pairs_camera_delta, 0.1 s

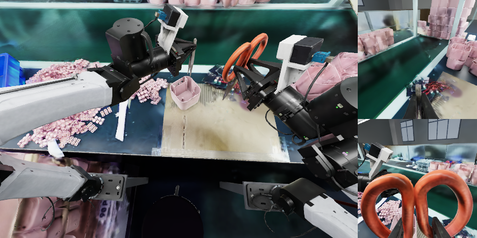R 152 -122 338, -56 -75 35, 83 -51 23, 37. L 37 -208 418, 82 -46 33, 56 76 -32, 8. Camera 565, -3 -37 -93

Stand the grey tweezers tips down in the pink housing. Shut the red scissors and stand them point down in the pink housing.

R: position x=+0 y=-3 z=-6 rotation rx=+0.5 ry=-0.1 rz=+0.2 grip=-37 | L: position x=+0 y=+0 z=+0 grip=-8
